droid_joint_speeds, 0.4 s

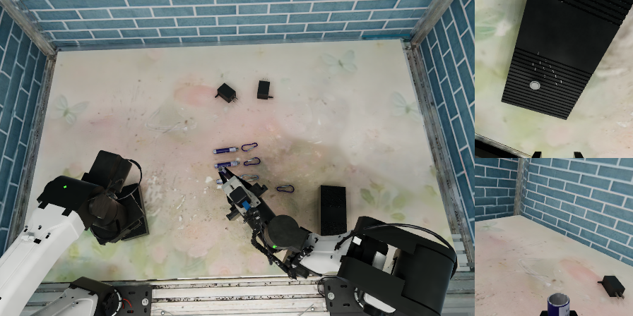R joints 61 101 23 82 25 -14, 259 17 165, 81 59 4, 57 -79 21, 12. L joints -17 71 48 -69 4 -53, 166 240 90, -5 -6 -100, 58 -81 2, 19. Camera 52 -13 828, 35 0 -94, -3 -100 -2

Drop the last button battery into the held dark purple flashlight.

[0.00, 0.00, 0.00, 0.00, 0.00, 0.00, 1.00, 0.11, -0.03, -0.24, 0.21, -0.06, 0.12, 0.79]
